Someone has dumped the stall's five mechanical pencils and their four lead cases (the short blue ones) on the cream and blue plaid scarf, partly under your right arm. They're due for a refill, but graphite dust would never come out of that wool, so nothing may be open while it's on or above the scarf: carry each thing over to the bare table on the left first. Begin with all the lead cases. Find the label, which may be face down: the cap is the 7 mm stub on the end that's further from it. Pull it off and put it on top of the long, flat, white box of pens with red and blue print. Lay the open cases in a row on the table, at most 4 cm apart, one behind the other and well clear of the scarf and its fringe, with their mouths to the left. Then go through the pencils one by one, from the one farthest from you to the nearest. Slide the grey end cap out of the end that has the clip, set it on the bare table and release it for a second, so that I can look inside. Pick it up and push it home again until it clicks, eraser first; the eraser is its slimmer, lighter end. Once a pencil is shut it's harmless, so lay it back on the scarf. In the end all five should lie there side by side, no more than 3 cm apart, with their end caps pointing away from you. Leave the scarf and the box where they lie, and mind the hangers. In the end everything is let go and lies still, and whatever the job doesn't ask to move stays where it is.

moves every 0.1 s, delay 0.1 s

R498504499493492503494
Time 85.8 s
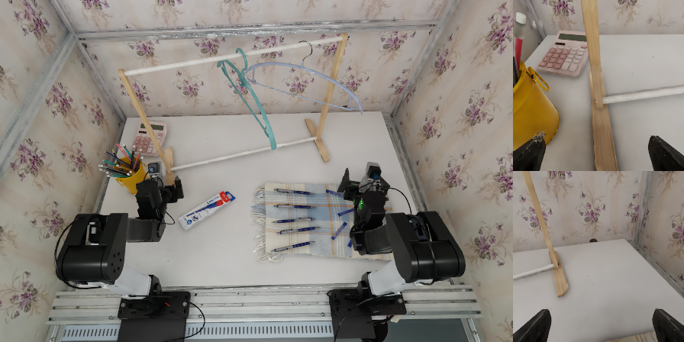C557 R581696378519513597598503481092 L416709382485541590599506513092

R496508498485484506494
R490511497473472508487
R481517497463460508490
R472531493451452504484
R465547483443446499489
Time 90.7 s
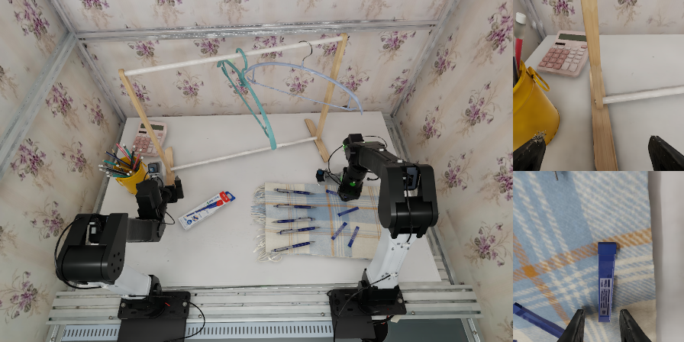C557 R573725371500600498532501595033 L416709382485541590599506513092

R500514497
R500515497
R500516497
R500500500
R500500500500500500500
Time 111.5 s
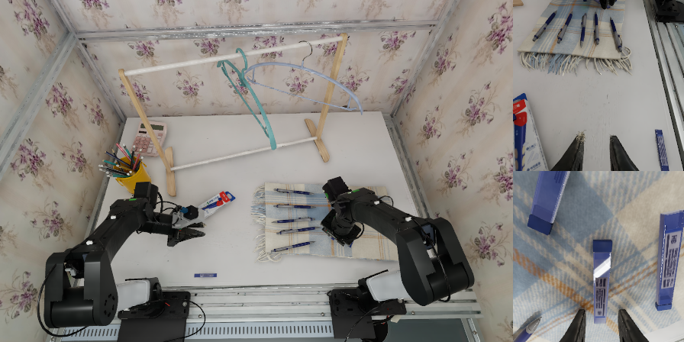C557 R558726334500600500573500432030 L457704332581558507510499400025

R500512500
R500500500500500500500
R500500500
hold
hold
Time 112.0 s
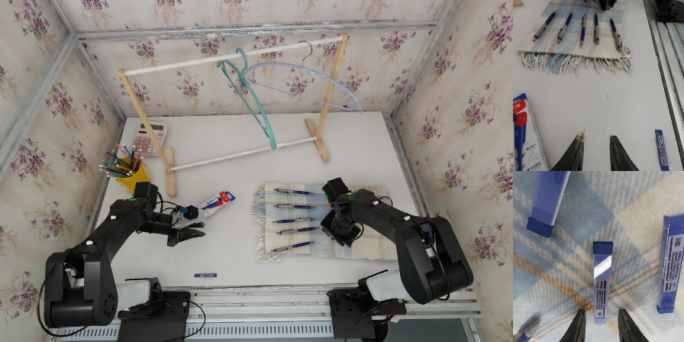C557 R558726334499600500573501432030 L457704332581558507510499400025

hold
R500500501500500500470
R500500501500500500470
R500500501500500500489
R500500500500500500492
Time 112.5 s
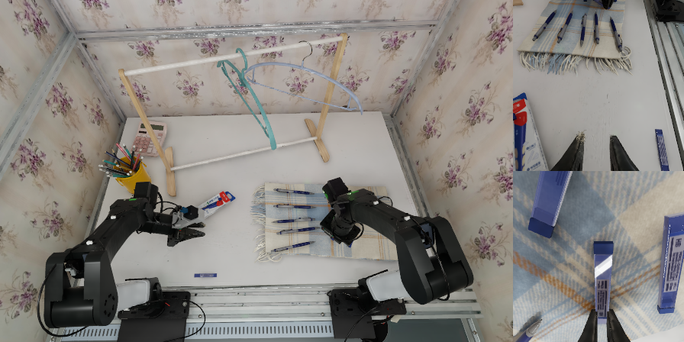C557 R558726334499600501573501432010 L457704332581558507510499400025

R500500500500500500492
R500500500500500500492
R497484500
R494468500500499500492
R478462501505481496492
R465465501510465493492
R459478496513452490492
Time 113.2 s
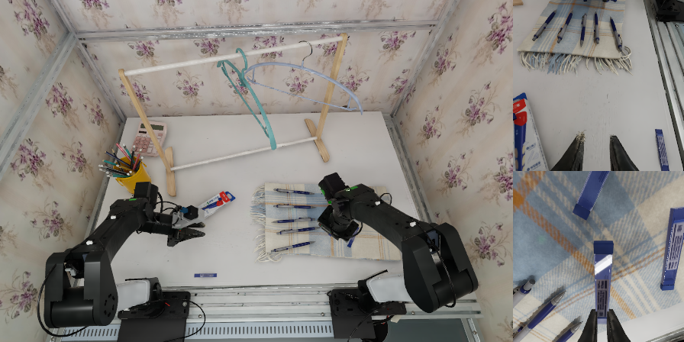C557 R550717335499600507583505445010 L457704332581558508510499400025

R461486498516447489492
R461487504521444492492
R456486510524442496492
R449488513526441501492
R444492513526440504492
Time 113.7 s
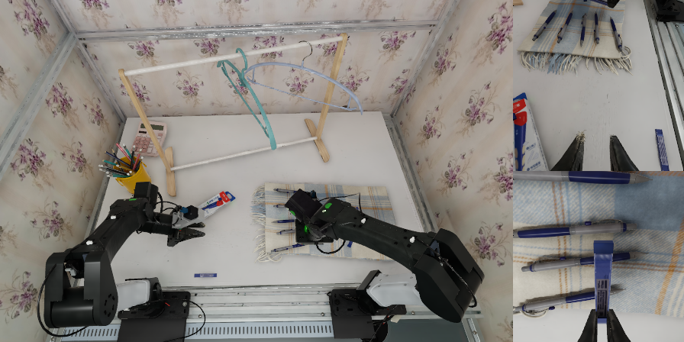C557 R532714331493597525599503515010 L457704332581558508510499401025

R433496512525439508492
R423496513525438513492
R408499511523437518492
R400503509521436521492
R394503506518435525492
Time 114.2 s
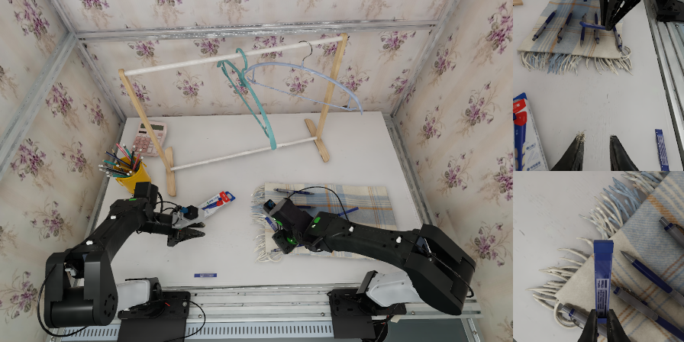C557 R507718333461588528562503578010 L457704332581558508510499401025

R390497504515435530492
R395486505512442532492
R406480505510449532492
R439478503509465525492 L503502500
R467482500506479517492 L505503500
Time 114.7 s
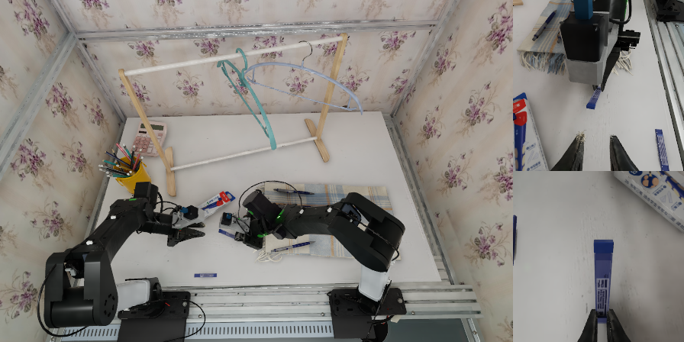C557 R474723334431572497501505600010 L457704332581558508510499401025

R486486499504488510492 L507505501
R491490502503493507492 L508507499
R492491504502496506492 L508509498
R493492505502497505492 L508510497
R493493505502498505492 L505509497
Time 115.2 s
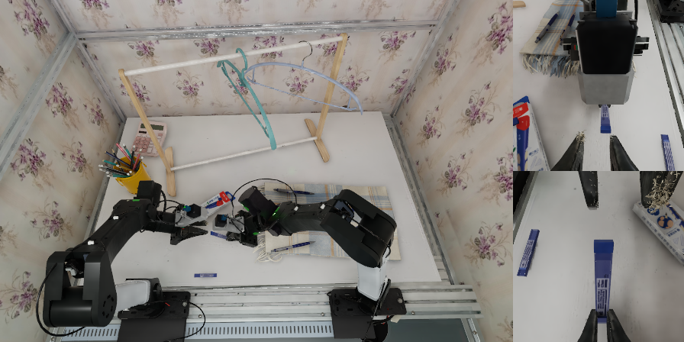C557 R472720333427568492492503600010 L459705334581558509511500401025

R495496504501499503492 L503507496
R497499502 L502506496
L502506494
L502506494
L501506493
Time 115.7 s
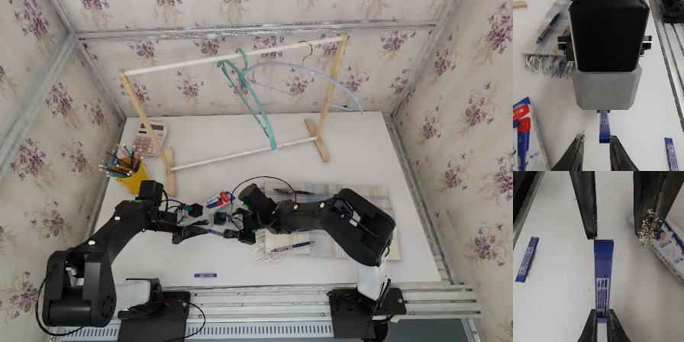C557 R470719334425566492490501600010 L460705335581558509511500401025

L501505494
L501504495
L501501498
hold
hold
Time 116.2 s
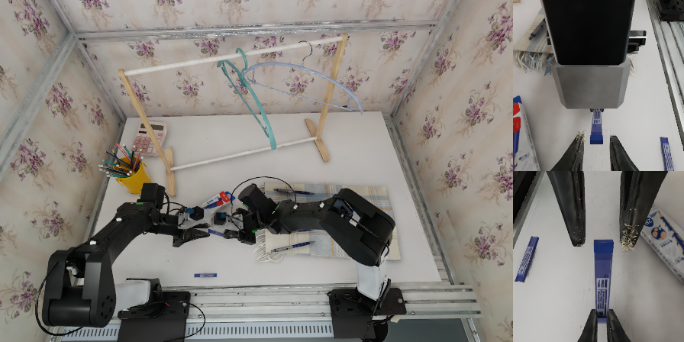C557 R470719334425566492490501600010 L460707333581558507510498401025

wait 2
L501498501
L501498501
L501498501
L500499501501500500495
L500499501501500500495
L500499501501500500493
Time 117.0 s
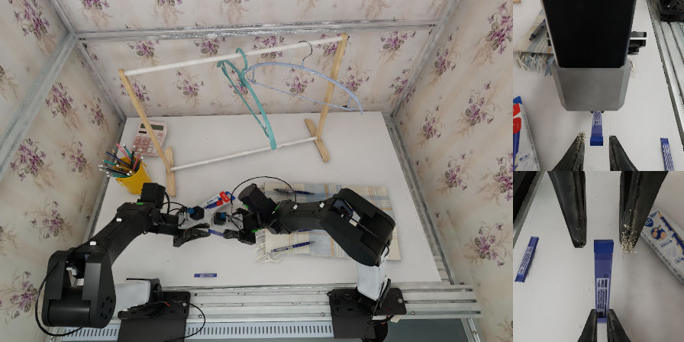C557 R470719334425566492490501600010 L460706333581558508511499401021

L500499501501500500493
L500500501500500500493
L500500500500500500494
L500500500500500500495
L500500500500500500495
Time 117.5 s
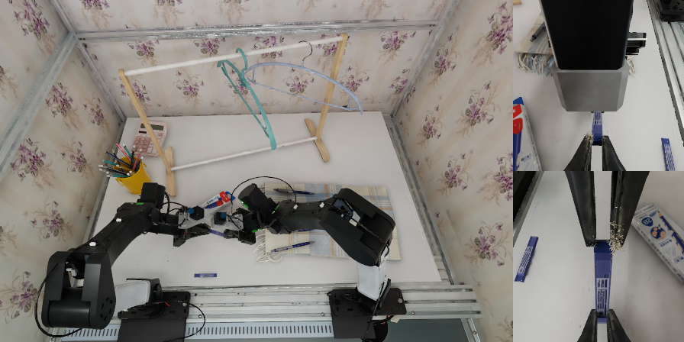C557 R470719334425566492490501600010 L460706333581558508510499401010

L500500500500500500495
L500500500500500500495
L500500500500500500495
L498497500500500500506
L495495500
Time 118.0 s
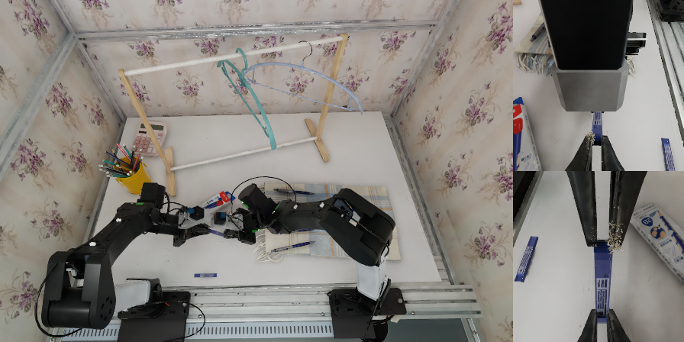C557 R470719334425566492491501600010 L460706333581558508510499401010

L494492499
L492490499
L494491499
L496493499
L499495499
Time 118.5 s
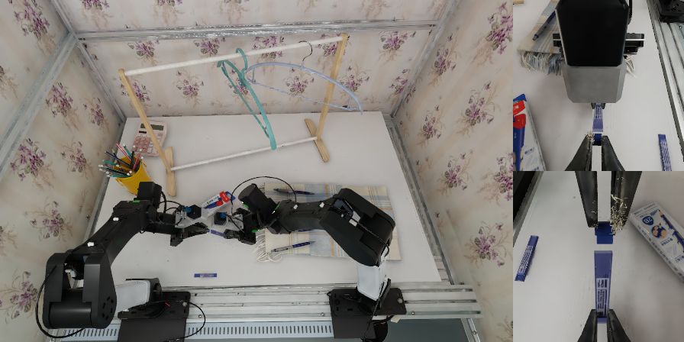C557 R471719334425566492491502600010 L458705333581558508511498401010

L499495500
L499495502
L499495502
L499496502
L500497501
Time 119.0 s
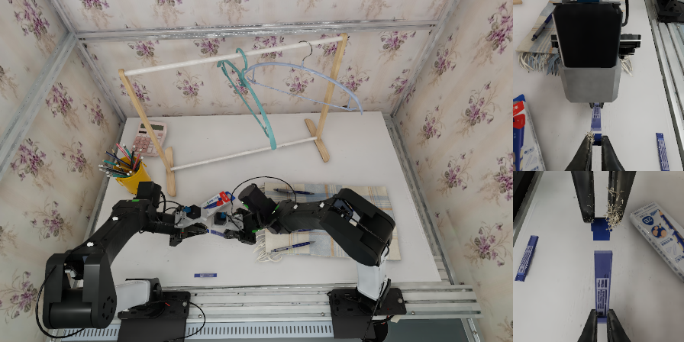C557 R471719334425566492491502600010 L458704333581558508510499401010

hold
hold
hold
hold
R497502492502501491492 L501507516500492502500
R494505483502502481492 L500514531500485504500
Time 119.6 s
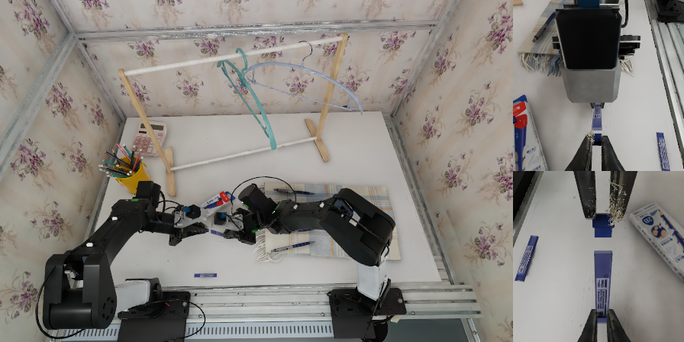C557 R471720334426567493491501600010 L458704333581558509511499401010

R491507471503503468492 L500524551499474507500
R493513462502504459492 L499533563497467509500
R502524459501507450492 L497538572495461509500
R508535457501507445492 L497536579496458509500
R504529453501505449492 L498530566499465506500
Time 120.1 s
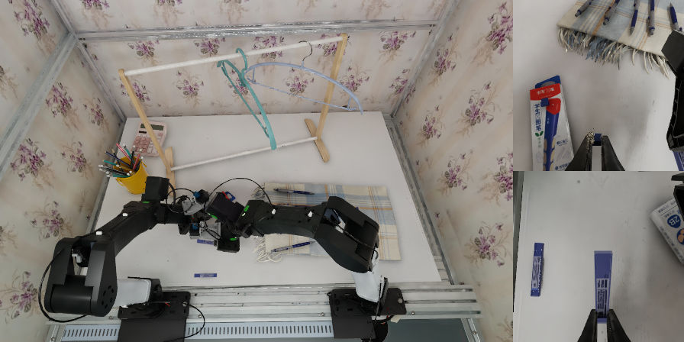C557 R459718322458591498493499600010 L459715352568568528542497409010

R520529463501508449492 L494525554501471505500
R536532479500508458492 L493515539504479503500
R542533489500507467492 L495511527505487502500
R542530493499505477492 L498505518505492501500
R529524495499503484492 L498505512504495501500
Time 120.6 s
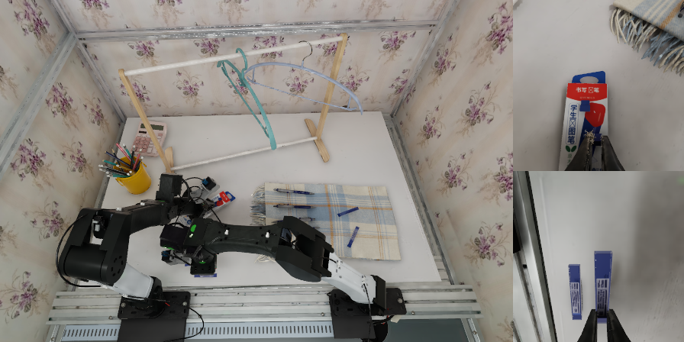C557 R459724312493600500498500600010 L458722364557571541561498420010

R519520497499501490492 L499505508503496501500
R518519496499501490492 L499505505502497501500
R517519496499500491492 L499506504501497501500
R517518496499500491492 L499506503501497501500
R517518496499500491492 L499506501
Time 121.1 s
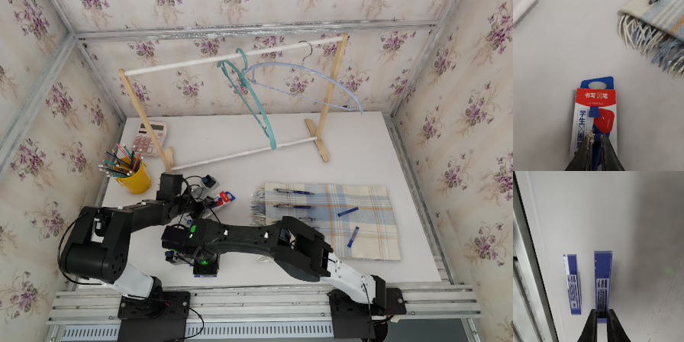C557 R460725313494600500500500600010 L458722366556570544562500422010

R517517496499500491492 L499505500
R514515497499500492492 L499503499
R510511497499500494492
R506504498500500497492
R502499498
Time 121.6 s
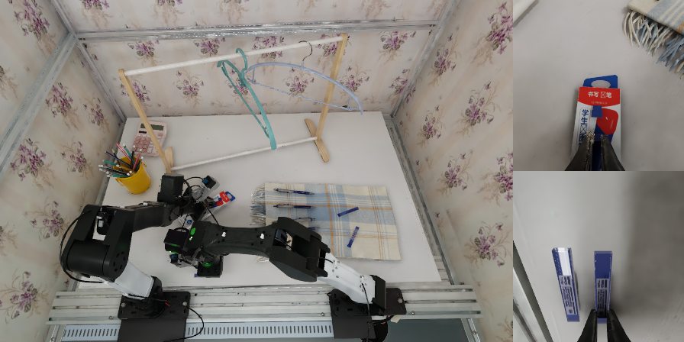C557 R463729312501600499500501600010 L458723366555570546564500423010

R502499498
R502499498
R502499498
R502499498
R501499498499499500514 L500500499499500500514
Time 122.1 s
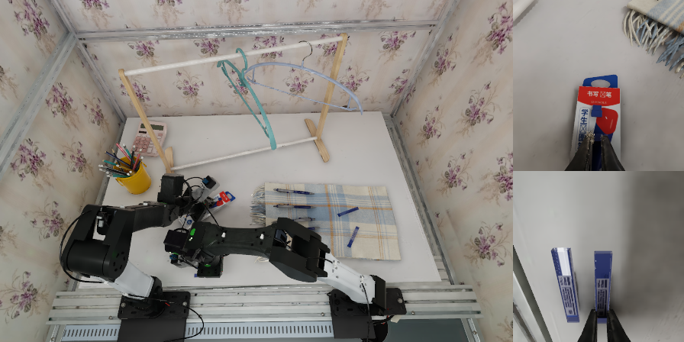C557 R463729312501600500500500600010 L458723366555570546564500423010

R501499499499499499509 L500500500499500500510
R501499499499499499506 L500500500500500500506
hold
R497499499
R496499500
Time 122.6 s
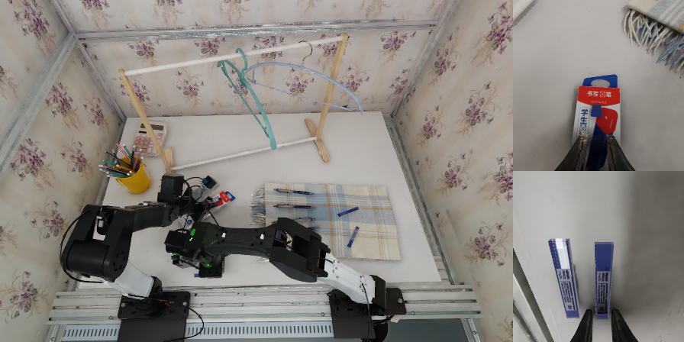C557 R465729312504600500500500600018 L458723365555570546564500423020

R495499500
R501484503500501502500 L498492498
R506469505 L495484496
R532463511501513502500 L494476491500503499500
R556457517501524503500 L494470488502505499500
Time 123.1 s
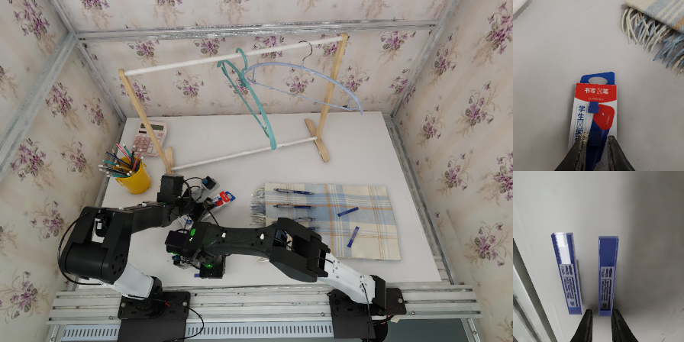C557 R468728311506600499501501600018 L457721364555571544564499423020

R576458522502535504500 L496472480503511497500
R576463527503541507500 L500475473503517496500
R573474527504546507500 L503479466503521495500
R573482525504548506500 L505482460502524494500
R574488525504552505500 L507482457503525493505
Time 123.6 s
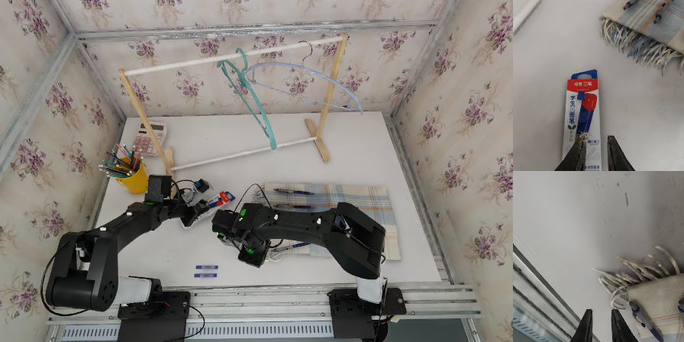C557 R504716318507600497547500588018 L455713355563568538552500414020

R576491525505555505500 L507482455502526492505
R577495525505558504506 L507481454502526492500
R577497524505560504506 L507481454502526491500
R578500524505561503507 L507477456503526491500
R580502524505562502500 L507475458503525490500
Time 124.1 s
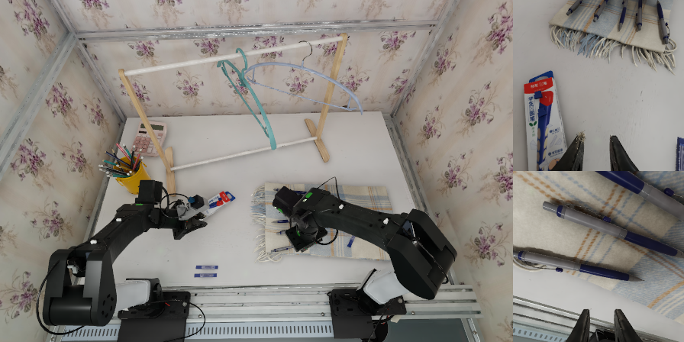C557 R539715326503600496595498532025 L456709340574564519526498403024

R580503523504560501506 L506478470503519492500
R579503523504558500500 L506483480502512493500
R567502519504549500500 L505487489501507494500
R555502517505540499500 L504488494501503495500
R532500511505523499500 L503488498501502495500
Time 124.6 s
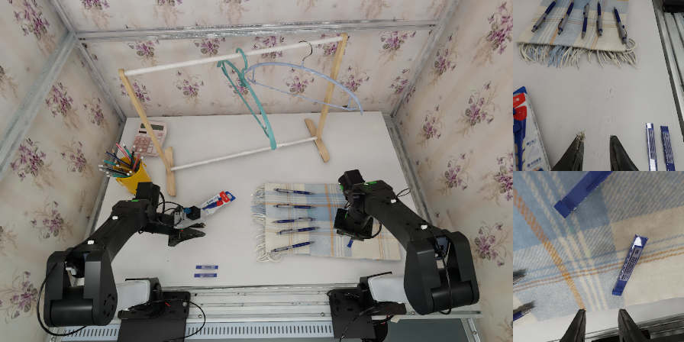C557 R569717332500600495591498458030 L456707333579561508511499401024

R515500508504511499500 L503489499501501495500
R505500505503504499500 L502490500501501496500
R504500504503503499500 L501493500
R504500503502503499500 L501496500
R504500503502503499500
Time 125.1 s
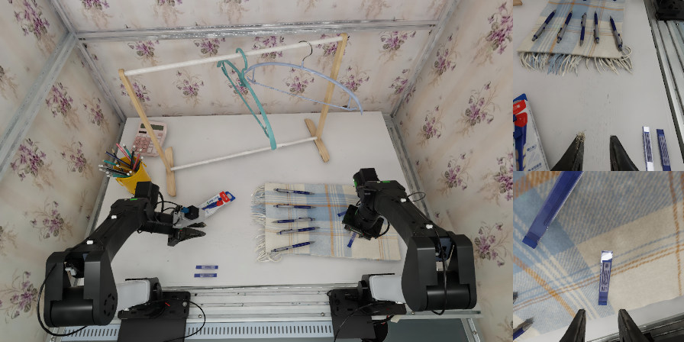C557 R572717334499600497587499451030 L457704333581558507509500400025

R503500502502502499500
R502500502
R502499501
R502498501
R502498501
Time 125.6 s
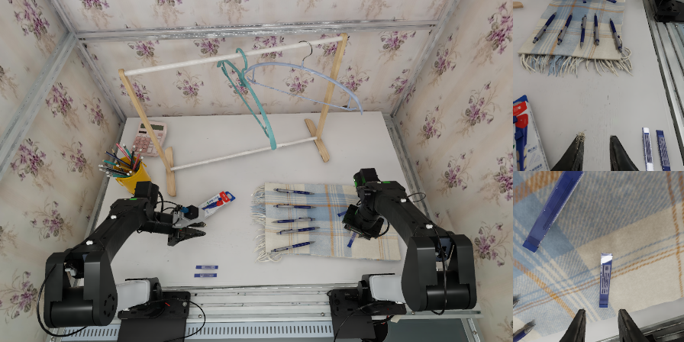C557 R572717334499600498586500450030 L457703333581558507509500400025

R502499500
R501499500
hold
hold
hold
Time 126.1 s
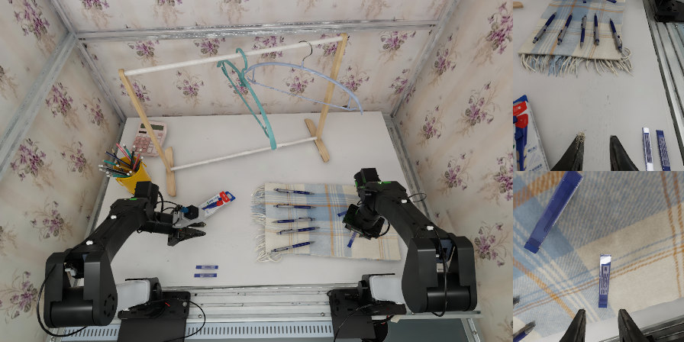C557 R573717334500600499586500449030 L457703333581558507509500400025

hold
R501503500
R501505499500501500500
R502508499
R502509499500502500500
R502509501
R502509501
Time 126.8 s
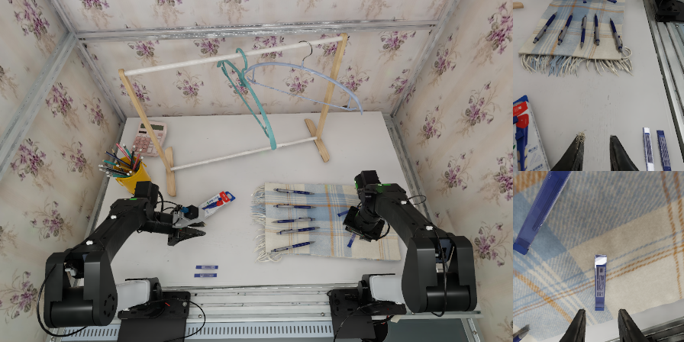C557 R573719333500600498586499448030 L457703333581558508509500400025

R502510502
R501511501
R500511501
R500512501
R500512501
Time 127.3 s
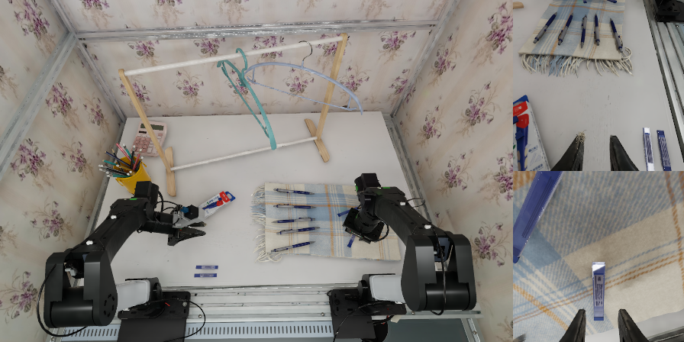C557 R574722333500600499585499448030 L457703333581558508509500400025

R500512501
R500511501
R500511501
R500511500
R500511500
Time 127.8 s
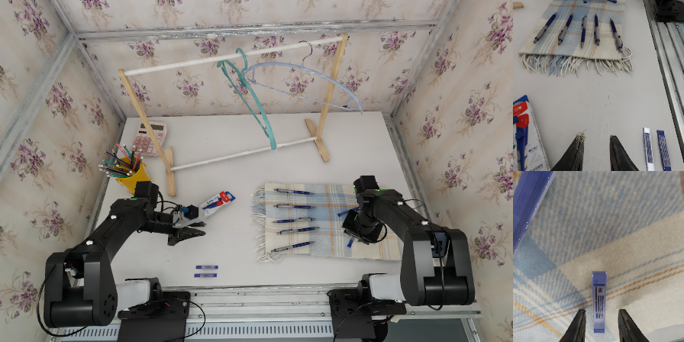C557 R574725333500600499585499448030 L457703333581558508509500400025

R500511500
R500511501
R500512501
R500500500500500500500
R500500500
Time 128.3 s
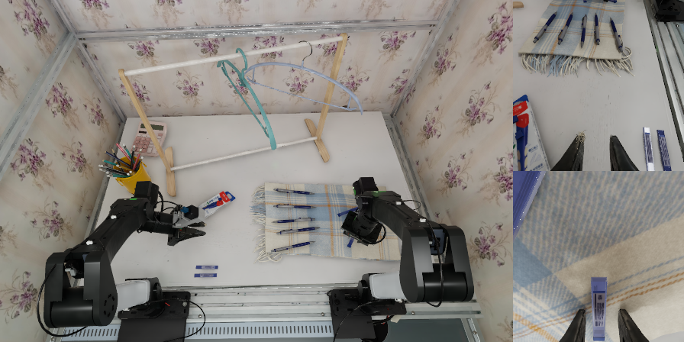C557 R574727333500600499585499448030 L457704333581558508509500400025

hold
hold
hold
R500501500500500500470
R500501500500500500470
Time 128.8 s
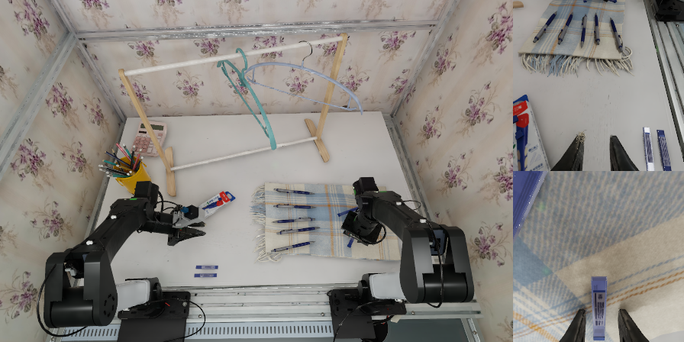C557 R574726334500600500585500448012 L457704333581558508509500400025

R500501499499500500488
R500501499499500500492
R500501499499500500492
R500501499499500500492
R500491499 L483501502500492502500
R500481499 L467501505499484504500
R500471499 L451502507498476506500
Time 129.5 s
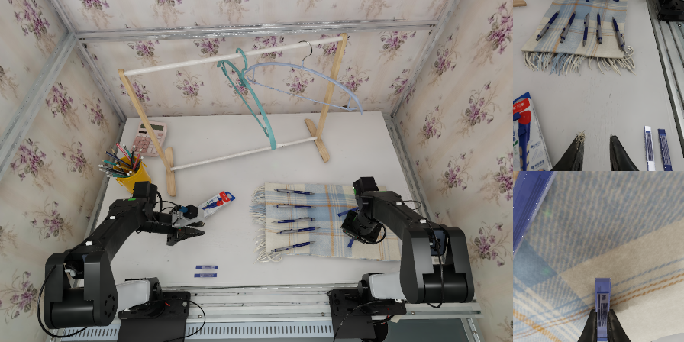C557 R574726333500600499585499448010 L453704334580559515518500402025

R500464502 L446502505497475507500
R500472502 L443504503496474507500
R500483498 L443504502495474507500
R500492496 L447503503495476507500
R500494498 L450501504495478507500
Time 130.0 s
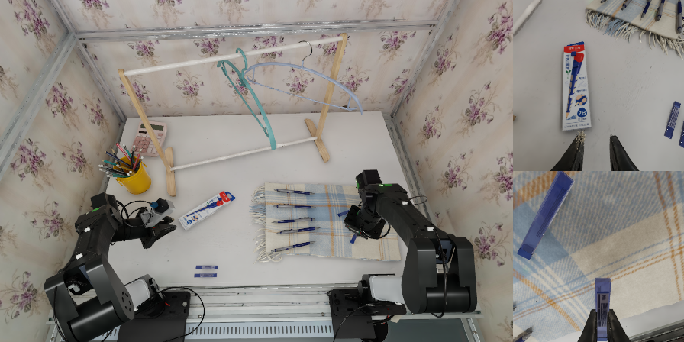C557 R574718334500600499585499448010 L429705338563566542556499417025

R484493501 L467499504497486505500
R468492502 L482497504498493503500
R444490503 L494497502
R429489503 L496497503
R421490503501504501492 L497496503
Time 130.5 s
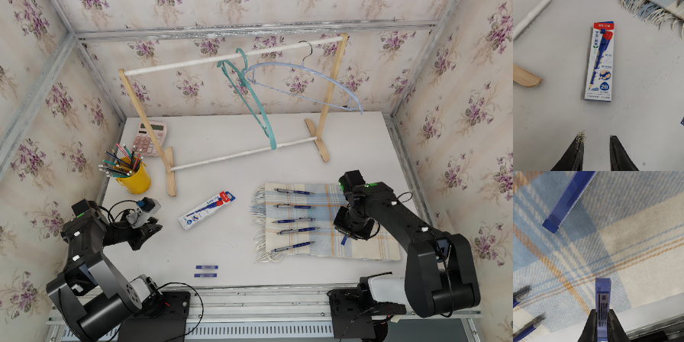C557 R559716333501600500588499453010 L421706338555569547565500424025

R420493501500507501492 L497496503
R419494501500508501492 L498497502
R419495500500509501492
R418498503500508501492
R419501504499507500492
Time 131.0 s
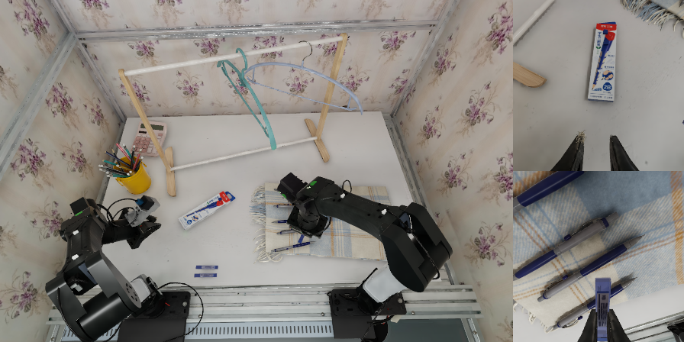C557 R526715335501600501589499454010 L421705339554570547565500424025

R420507506499506500492
R421511507499505500492
R423515508499504499492
R424517509498503499492
R430517508498502499492
